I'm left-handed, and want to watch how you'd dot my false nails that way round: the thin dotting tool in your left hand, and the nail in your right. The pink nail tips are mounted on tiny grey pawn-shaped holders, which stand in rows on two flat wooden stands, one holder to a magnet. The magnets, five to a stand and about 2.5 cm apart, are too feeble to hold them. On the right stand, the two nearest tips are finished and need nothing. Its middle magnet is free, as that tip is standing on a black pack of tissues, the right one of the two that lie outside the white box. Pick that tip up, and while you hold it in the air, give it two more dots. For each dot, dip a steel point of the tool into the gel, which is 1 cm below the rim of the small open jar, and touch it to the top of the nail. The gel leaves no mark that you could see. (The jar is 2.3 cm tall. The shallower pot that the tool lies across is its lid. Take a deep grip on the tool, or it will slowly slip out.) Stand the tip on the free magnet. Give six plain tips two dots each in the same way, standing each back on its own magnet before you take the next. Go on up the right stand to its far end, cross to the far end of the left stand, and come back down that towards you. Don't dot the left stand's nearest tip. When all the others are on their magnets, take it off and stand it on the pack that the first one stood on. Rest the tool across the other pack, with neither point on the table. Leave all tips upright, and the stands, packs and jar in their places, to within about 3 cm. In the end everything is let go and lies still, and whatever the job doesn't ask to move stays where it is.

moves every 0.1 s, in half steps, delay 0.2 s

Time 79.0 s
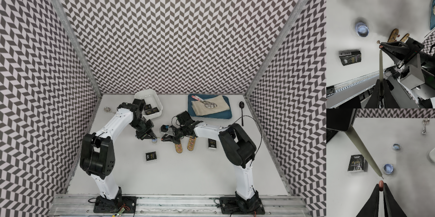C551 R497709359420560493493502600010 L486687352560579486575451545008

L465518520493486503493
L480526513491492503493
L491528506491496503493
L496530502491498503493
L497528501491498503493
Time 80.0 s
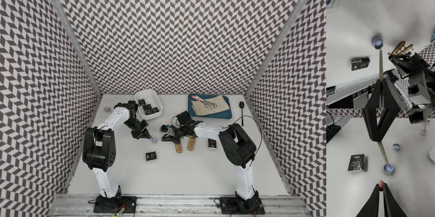C551 R497709359420560493493502600010 L481697355559578482572458556008

L496514499
L496510499
L496506499
L496506499
L496506499
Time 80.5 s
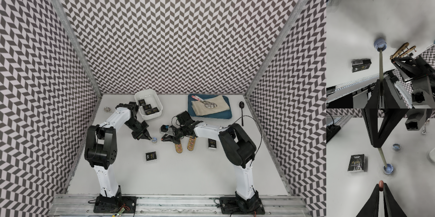C551 R497709359420560493493502600010 L480699355559578481572460557008

L496506499
L496504499
L497504498
L497504498
L497504498
L497504498
L498504496
L499504497
L499504497
L499504497
L499492497502500501493
L498482499506500499493
L501464498513502499493
L502446497518502498493
L510432492524504497493
L519420489528508494493
L532428480525512495493
L545438472521518494493
L548456472515518496493
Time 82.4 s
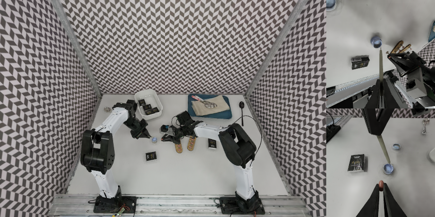C551 R497709359420560493493502600010 L481691355559579488572454551008

L542468473511518495493
L532478480507514497493
L525482483505510496493
L517482489505508496493
L512484493505506496493
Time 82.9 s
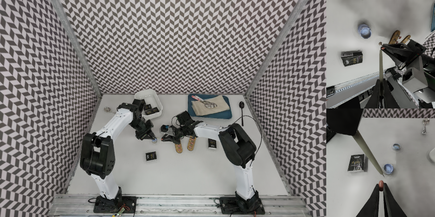C551 R497709359420560493493502600010 L488689350559579484577452543008

L508484496505504496493
L508484496505504496493
L508484496505504496493
L508484496505504496493
L508484496505504496493
L507484497
L506484499
L506486499
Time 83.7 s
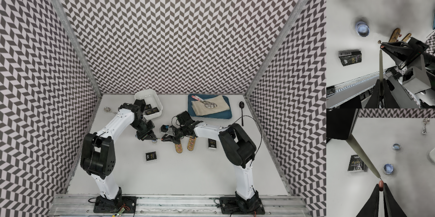C551 R497709359421560493493502600010 L489689349558580484577452542008

L504488501
L502494501
L501496503
L501496503
L501498503
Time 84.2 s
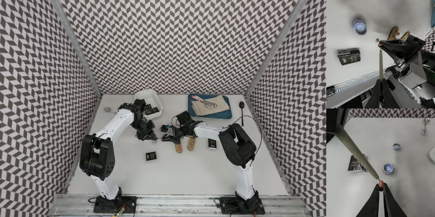C551 R497709359421560493493502600010 L490687349559579484577450540008

L499498504
L499498504
hold
hold
hold
hold
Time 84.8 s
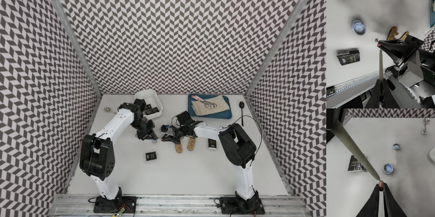C551 R497709359421560493493502600010 L490687349560579485577450540008

L499504502497498501493
L500508500
L500512500496500502493
L500516500493500503493
L499518502493500503493
L499520502493498503493
L499520502493500503493
L500520500493500503493
L500520500493500503493
L499518502493500503493
L499518502493498503493
L499514502
L500508500
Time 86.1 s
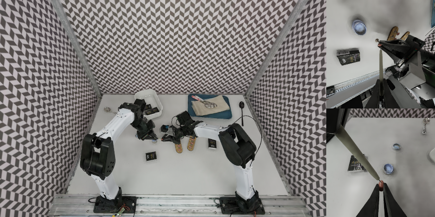C551 R497709359421560493493502600010 L490688349559579483577451541008

L500504500
L500504500
L499504502
L499504502
L499504502
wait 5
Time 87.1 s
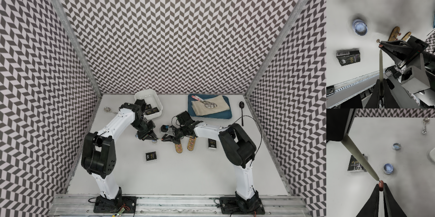C551 R497709359421561493493502600010 L490689349559579482577452542008

L501494498504502501493
L503486495507504500493
R507496500 L499480497508502498493
R518494502 L496474499511500498493
R536478504 L483476508510496499493
R553464504 L471478515510490499493
R583462509499510497500 L462484521507486500493
R603460508502520494500 L456488526506484499493
R621474506501528488500 L461492522503486499493
R630488510500536486500 L467496517501490498493
R634500515502540482500 L478498512501492498493
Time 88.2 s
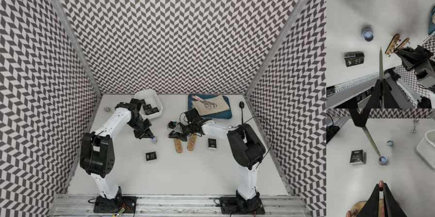C551 R512703362420560501502501600010 L484689354560579488573452548008

R638506517500542481500 L483498508
R622506519502538482500 L491498503
R610506518501536484500 L496496502
R583520509502528487500 L498496499
R565532503501522488500 L498494499
